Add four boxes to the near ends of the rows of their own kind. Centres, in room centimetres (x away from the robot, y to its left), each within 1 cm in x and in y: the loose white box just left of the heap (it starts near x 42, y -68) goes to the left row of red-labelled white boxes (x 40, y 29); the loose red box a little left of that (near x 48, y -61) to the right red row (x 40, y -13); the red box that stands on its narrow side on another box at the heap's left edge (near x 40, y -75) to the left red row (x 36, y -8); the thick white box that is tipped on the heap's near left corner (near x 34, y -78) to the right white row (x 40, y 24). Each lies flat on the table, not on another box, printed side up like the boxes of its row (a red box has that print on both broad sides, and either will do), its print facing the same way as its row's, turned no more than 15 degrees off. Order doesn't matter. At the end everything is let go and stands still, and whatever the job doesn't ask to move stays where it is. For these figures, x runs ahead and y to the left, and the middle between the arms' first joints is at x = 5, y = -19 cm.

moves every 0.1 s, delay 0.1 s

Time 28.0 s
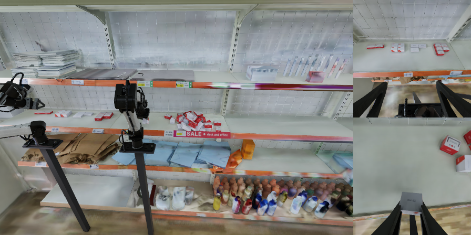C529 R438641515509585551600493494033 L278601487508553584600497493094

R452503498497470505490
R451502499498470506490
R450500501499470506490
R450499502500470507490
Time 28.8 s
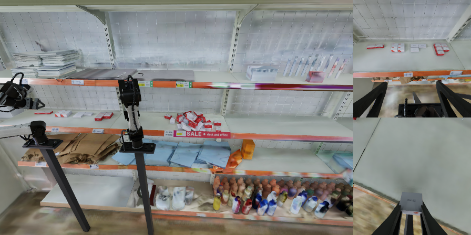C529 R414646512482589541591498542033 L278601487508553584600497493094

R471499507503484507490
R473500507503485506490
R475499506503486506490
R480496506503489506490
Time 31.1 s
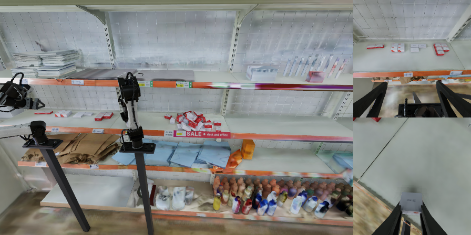C529 R406650515473587540584501555032 L278601487508553584600497493094

R496502495500496502490
R498502496
R499502496
R500502496
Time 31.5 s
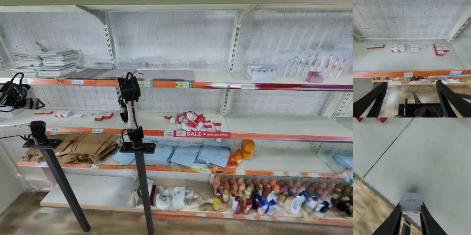C529 R405650515470587540582502557032 L278601487508553584600497493094

R500502496
R500502496
R496501502502499502514
R492501509504499503500
R489501514506499503500
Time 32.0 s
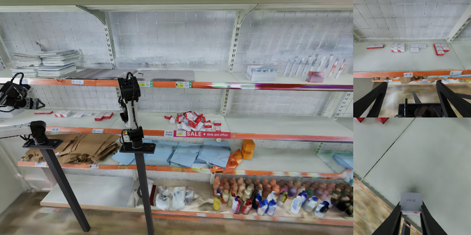C529 R405650516469586541582502557044 L278601487508553584600497493094

R488502517506500504490
R490503515506500504489
R491505514505501504494
R494505509503501503500
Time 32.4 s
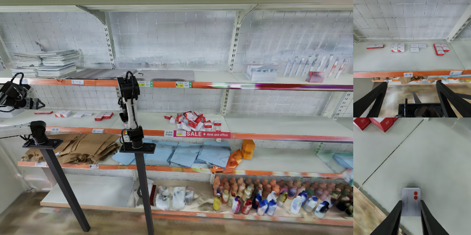C529 R402651520467582546581501558035 L278601487508553584600497493094

R496508504
R498510500
R498513499
R500513497
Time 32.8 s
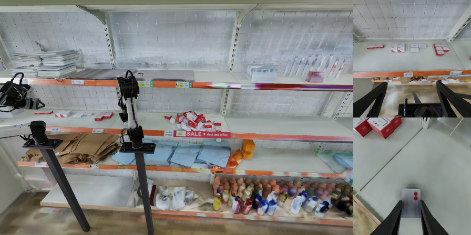C529 R400652523465580549581500559035 L278601487508553584600497493094

R501514495497501500500
R502516493496501500500
R503518491495502499500
R503517490494502499500
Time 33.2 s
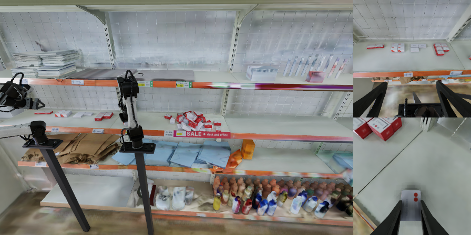C529 R399653524464578550581500559035 L278601487508553584600497493094

R504516489494502498500
R505515488493502498500
R505515488493502498500
R505514488493502498500
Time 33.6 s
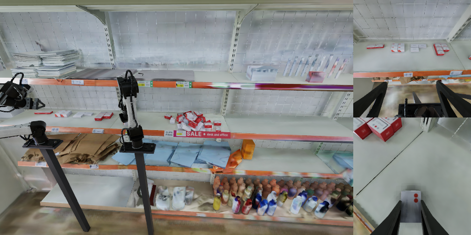C529 R399653524463578550581500559035 L278601487508553584600497493094

R505514488493502498500
R505514488493502498500
R505514488493502498500
R505514488493502498500
R505514488494502498524 L507502505500500500482
R505514488494502498524 L514503509500500500482
R505511491495502498513 L526508517500500500491
R503503497497502499500 L536509523
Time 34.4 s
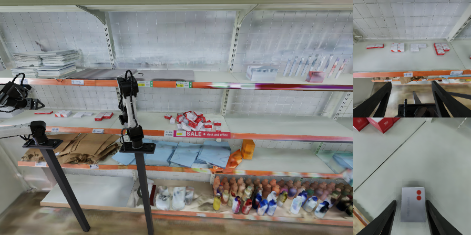C529 R400656522464581547581501559058 L280603488507554584600498493076

R503501499 L532506520
R505493496 L533505521503500496500
R506485494 L535507523503500495500
R506484495 L528507518503500496500
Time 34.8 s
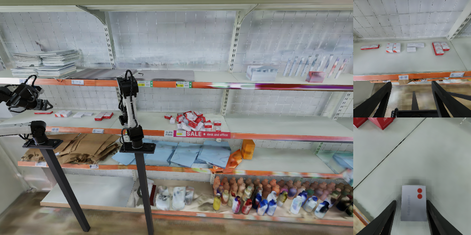C529 R400657520465582545581502559058 L289607494506555583600500492076

R507469496 L528508518502500496500
R508460494 L528509517503500495500
R507463496 L523509514502500496500
R513461496502503501500 L524513515502500497500
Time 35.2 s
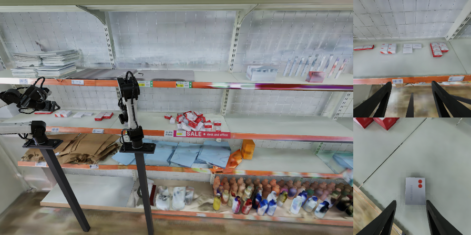C529 R402649518465582546581501559058 L296612498506556583600501492076

R523465493502505501500 L526514517503500495500
R526467492501505501500 L526516517503500496500
R532472494502507500500 L530518518502501496500
R537480494501507499500 L535517519503502495500
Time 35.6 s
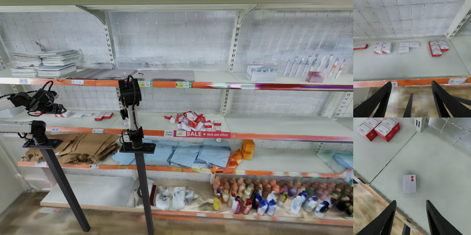C529 R408641516467580550584501554058 L302618502506556583600501492076

R537484495501508499500 L534517518503503495500
R540488496502508499500 L538516516502505494500
R540492496502508499500 L542514516502508493500
R538496496501508499500 L542513514502509493500
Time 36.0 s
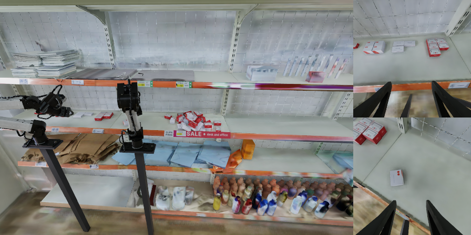C529 R422637517474579556590500543058 L310626507507557582600502491076

R538499495501508498500 L546512512501512494500
R538499496502508498500 L550509510501514494500
R537499497503508498500 L549507509501514494500
R538499498503508499500 L550506506500516494500
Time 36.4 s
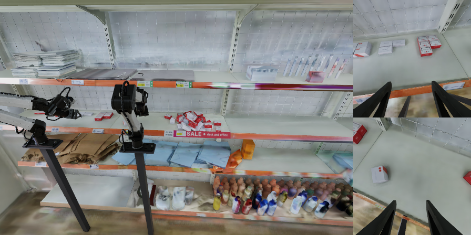C529 R435638517483579558595498530058 L322632510514559580598502481076

R538498499504508499500 L552505505500518494500
R535497501505507499500 L550502504500517494500
R536497503506507498500 L553500503501519494500
R538498505507507498500 L557497503501520494500
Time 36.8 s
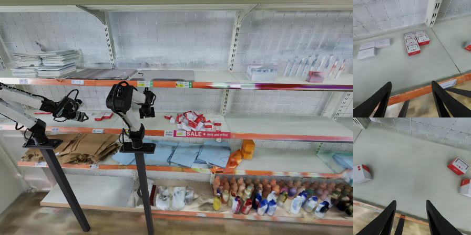C529 R447639516490579560598498519058 L332638511524563574595503468076

R537498505507507497500 L556492503502519493500
R538498505507507497500 L560489504502520492500
R539497506508507497500 L563486504503521491500
R538497507508507497500 L559487503503520492500
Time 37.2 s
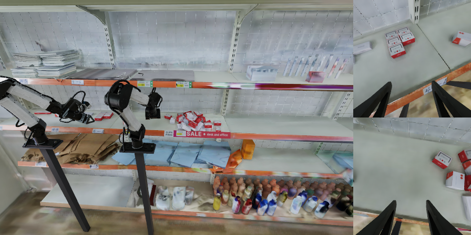C529 R460641517498578563600497507058 L345641512535565568588502453076

R540497507509507496500 L560488502503520492500
R541497507510507496500 L562489501503521492500
R540496507509506496500 L559489502503520492500
R540497509509506495500 L560490501504520492500
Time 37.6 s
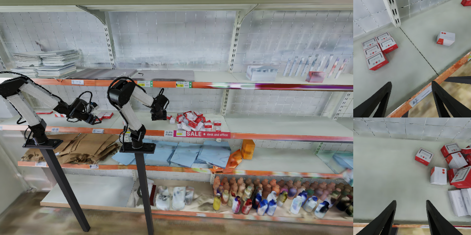C529 R472644517506575566600496495058 L358644512546565561579502439076

R541498511510505495500 L561490501504520491500
R540496512510505494500 L558491501504519491500
R536496516510504494500 L558493502504519491500
R531494521510502493500 L557493503505518491500
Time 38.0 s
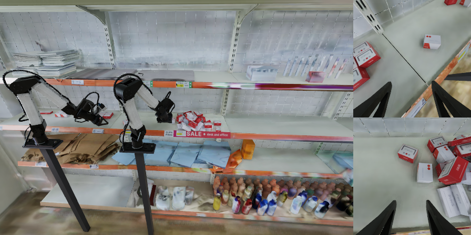C529 R482649517511573567599496487058 L370646513555564554570501428076

R528494522510502494500 L555494504504516491500
R525488519509502494500 L542490502504512491500
R522484519509501494500 L536490502503510492500
R519483519508501494500 L533492503503509492500
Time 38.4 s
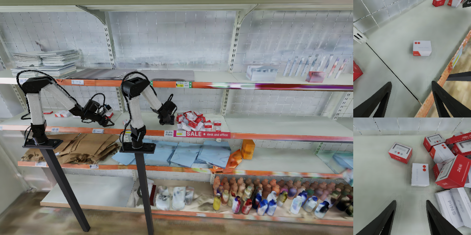C529 R485652520513572569599495487058 L380649515561562550563501422076

R516487518507501495500 L533495504503508493500
R513489516506501496500 L530496504503507494500
R513488515506502497500 L526493503502506494500
R512487513505502497500 L525492504502506493500
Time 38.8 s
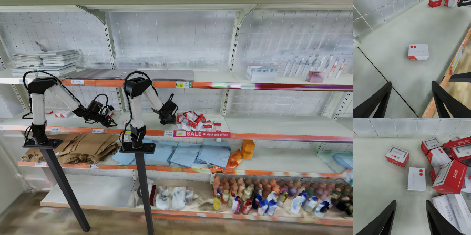C529 R487653522514570570599494486058 L385651516563561548560501420076

R512486513505501497500 L524492504502505493500
R511485512505501497500 L522495504502505494500
R511486511505501497500 L521495505502504494500
R510486510504501497500 L520494504502504494500
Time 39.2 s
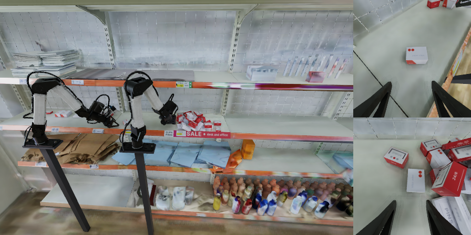C529 R487653522514570570599494486058 L387652517564561547559501419076

R510486510504501497500 L518491503502504494500
R510487510504501497500 L516490502502504494500
R510487509504501497500 L515490502501503494500
R509487509504501497500 L515490502501503494500
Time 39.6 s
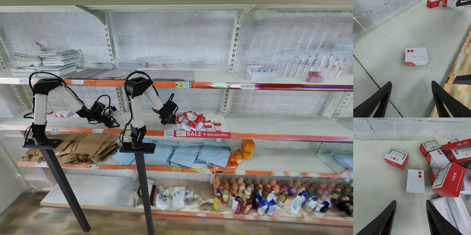C529 R487653523514570570599494486058 L388653517564560547559501419076

R509487509504501497500 L515490502501503495500
R509487509504501497500 L514491502501503495500
R509487509504501497500 L514491501501503495500
R509487509504501497500 L512493501501503495500
R509488508504501497500 L512493501501503495500
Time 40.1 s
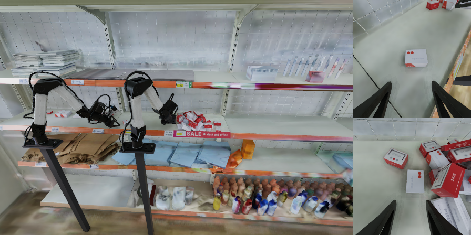C529 R488652523515569571599493486058 L389652518565560547559501419076

R507491506503501498500 L512493501501503495500
R504495503 L512493501501503495500
R502497502 L512493501501503495500
R502497501 L511493501501503496500
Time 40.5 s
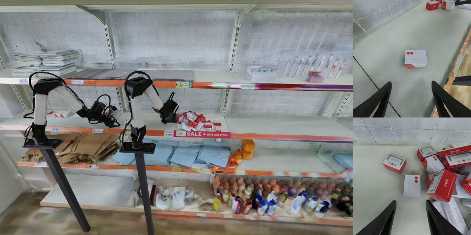C529 R489650524516568572599492486058 L389652518566559547558500419076

R502497501 L509493500501503497500
R502497501 L506495500
R502497501 L503498500
R502497501 L502498500
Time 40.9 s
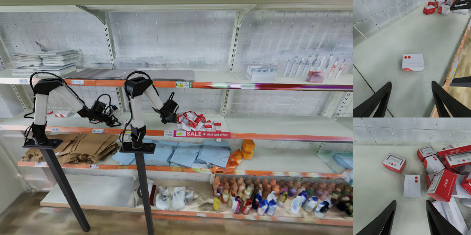C529 R489650524516568572599492485058 L391651518568557546557499418076

R502497501 L502498500
R502497501 L502498500
R501498501 L502498500
L502498500
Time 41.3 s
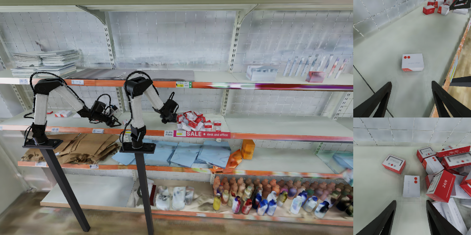C529 R490650525516567572599492485058 L391651517568557546556499417076

L502498500
hold
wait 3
R501498504505501501500 L503500502500498500500
R502497508509501501500 L506500504
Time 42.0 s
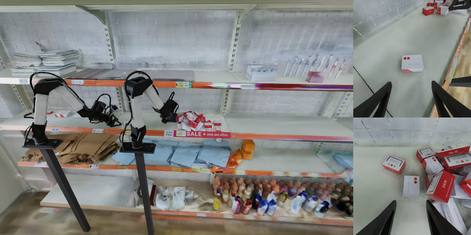C529 R490649525517567573598492485058 L392650518568557546556499417076

R500501509511501504500 L508500506500496500500
R495509505510501508500 L508502505499495501500
R493516504506501508500 L505505503499495501500
R493518505504501507500 L502507502498494502500
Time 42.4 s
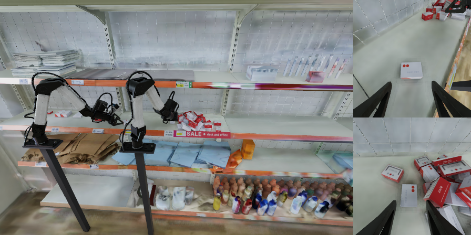C529 R491648529517559579598496482058 L397648520570554546556498417076

R496517507502501505500 L501513504498494503500
R497516506501500503500 L503515508498494503500
R496512505 L502515507498495504500
R498510503499499501500 L501515507499495504500
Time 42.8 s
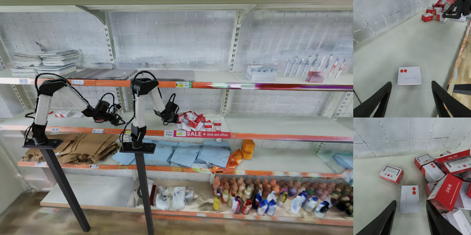C529 R491652531516558580598499481058 L400650521570554547557498418076

R499509502 L499513507499495503500
R499510502 L499514507499495503500
R498511501498500500500 L498513506499495503500
R497511499496499500500 L499511507499495503500
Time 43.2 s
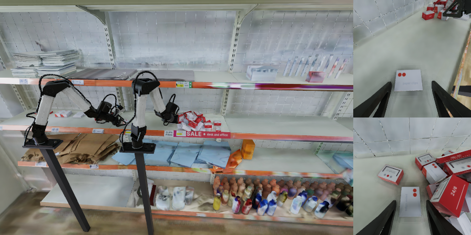C529 R491653532516558580598499482058 L401653522569555546557498418076

R498512497495499500500 L499509508499495502500
R499513495495500500500 L498509508499495502500
R498514494495500500500 L496510506499495503500
R497515493495500500500 L495509505499496503500
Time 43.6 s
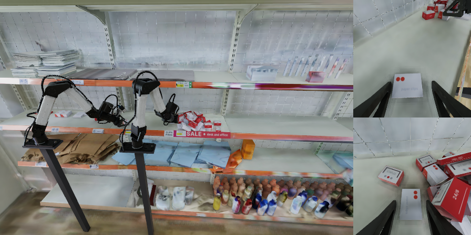C529 R491653533516558580598498482058 L403653523569555546557498418076

R497514494495500500500 L495508504499496503500
R497514494495500500500 L494507504499496503500
R497513494495499500500 L494508503499496503500
R497513494495499501500 L493508503499496503500
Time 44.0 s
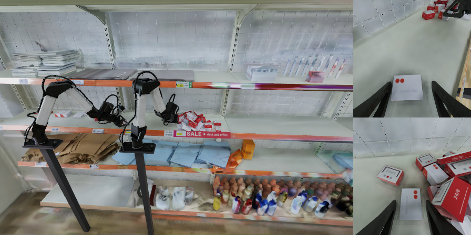C529 R491653533516558580598498482058 L404653523570555547557498418076

R497513494495499501500 L493508503499496503500
R497513494495499501500 L493508503499496503500
R497513493495499501500 L493508503499496503500
R497513493495499501500 L493508502499496503500
R497512494496500501500 L494508502499496503500
R498511494496500501500 L494507502499497502500
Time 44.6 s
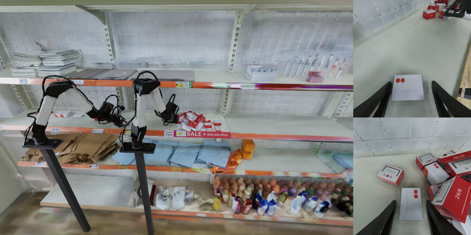C529 R491654533516559579598498482058 L403654523569555547557499418076

R498511494496500501500 L494506502499497502500
R498510494496500500500 L495505501499497502500
R498510495496500500500 L495505501499497502500
R498510494496500500500 L495505501499497502500
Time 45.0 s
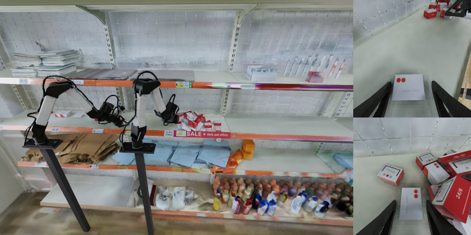C529 R491654533516559579598498482058 L403654524568555548558499418076

R498510495496499501500 L495505501498497502500
R497510495496499501500 L495505501498498502500
R497510495497499501500 L495505501498498502500
R497510495497499501500 L495505501499498502500
R497510495497499501500 L496505500499498502500
R497509495497499500500 L496505500499498502500
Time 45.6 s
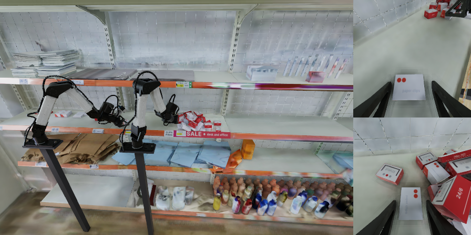C529 R491654533516559579598498482058 L403654524568555548558499419076

R497508495497499500500 L496505500499498502500
R497508495497499500500 L495505501499498502500
R497508495497500500500 L495505501499498502500
R497508495497500500500 L496505500498498502500
R498508495497500500500 L496505500498498502500
R497508495497499501500 L496505500
R497508495497499501500 L496505500
R497508495497499500500 L496505500
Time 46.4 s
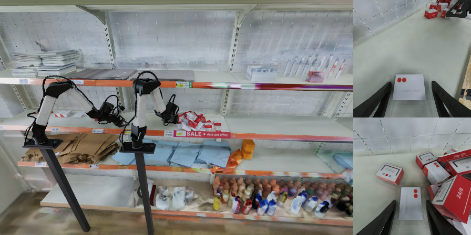C529 R491654533516559579598498482058 L403654524568555548559498419076

R497508495497499501500 L496505500
R497508495497499501500 L496504500
R497508495497499501500 L497503500
R497508495497499501500 L499502500
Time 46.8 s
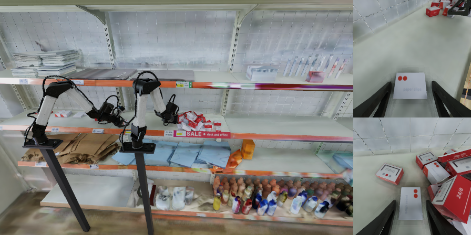C529 R491654533516559579598498482058 L402655524567557548560498420076

R497508495497499501500
R497508495
R498507496
R498505497
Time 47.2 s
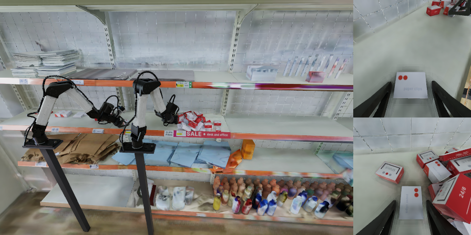C529 R491655532515561578598498483058 L402655524566557549560498420076

R498504497
R498503498
R499503498
R499503498499500500460 L500500500500500500460
R499503498499500500460 L500500500500500500460
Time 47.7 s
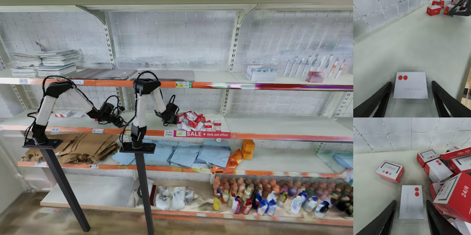C529 R491656532515561578598498483040 L402655524566557549560499420057

R499503498499500500462 L500500500500500500460
R499503497499501500470 L499500500500500500460
R499503497499501500470 L499500500500500500460
R499503497499501501470 L500500500500500500460
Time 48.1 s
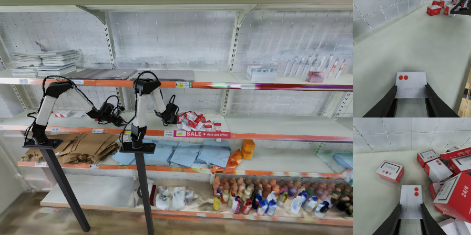C529 R491656532515561578598498483031 L402655524566557549560499420045

R499503497
R499503498
R499503497
R499503497
R499496494 L497492498
R498488490 L495484496
R486481488499498501490 L484474495
R474475488499495501490 L473464496500499500490
R475479490500495501490 L475464496
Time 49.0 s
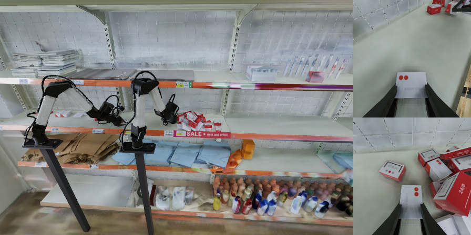C529 R489651530515562577599498483031 L399653523565559548560499420045

R467487492499491502490 L471465500501498498490
R457493494497488503490 L464470503501497499490
R453494495497487503490 L460477501
R451492497499485502490 L458476503500497500490
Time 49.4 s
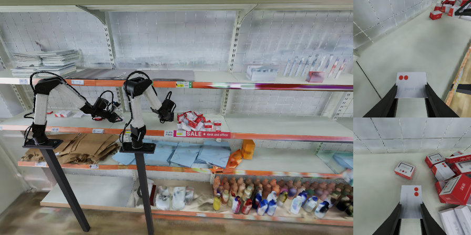C529 R480648529508564576600498492031 L390645524563559551564499423045

R452493497499485502490 L459475503501498499490
R454496496499486502490 L461479501501499500490
R453496496500485502490 L460481500501499500490
R452495496500484502490 L459483500501500500490
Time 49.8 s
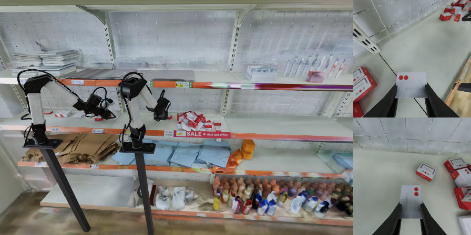C529 R467647529497566575600498506031 L378640527558559556569500428045

R455495496500485502490 L461485498501501500490
R454495497501484502490 L460485498501501499490
R453496496501484502490 L460486497501501499490
R455497495501485502490 L463488496501501499490
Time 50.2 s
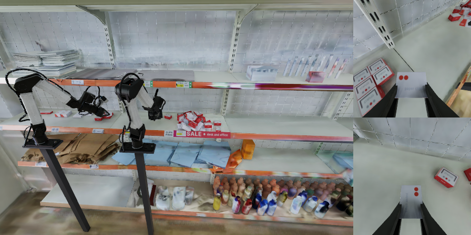C529 R454646529485566573598499521031 L364637529554560559573500432045

R454496495501484502490 L462489496501501499490
R454496495502484502490 L461491496501501499490
R457496495502485503490 L464493495500501499490
R456496494502484503490 L463493495501501499490
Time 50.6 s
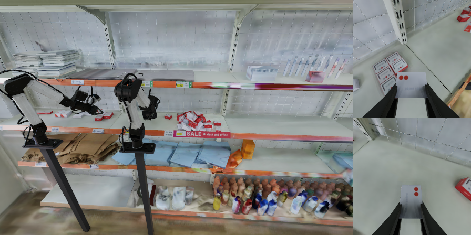C529 R440646529473567569593499537031 L351634532550560563578500438045

R455496494503484503490 L463495494501501499490
R457496494503484503490 L465497493501501499490
R456497494503484503490 L464498493501501499490
R456497496504484503490 L464499493501501499490
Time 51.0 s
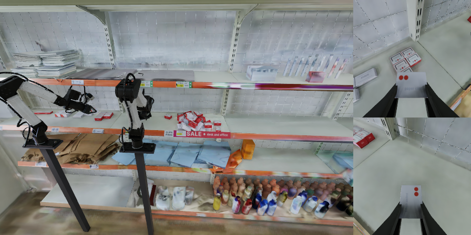C529 R428646527462567564586500551032 L338633534546559566582500443045

R458498496504485503490 L466500493501501499490
R458500497505485503490 L467501492501500499490
R459501499506485504490 L467502491501500498490
R461501499506486504490 L469503491501501498490
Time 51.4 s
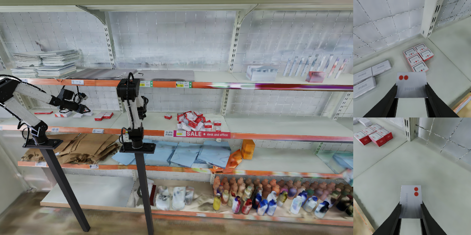C529 R415648525452566557577500564032 L324634535540560570587500450045

R468505500506488504490 L468503491501500499490
R474507501506491504490 L469504491502500499490
R479507501506493504490 L472504491502501499490
R485507500506495504490 L471505491502500498490
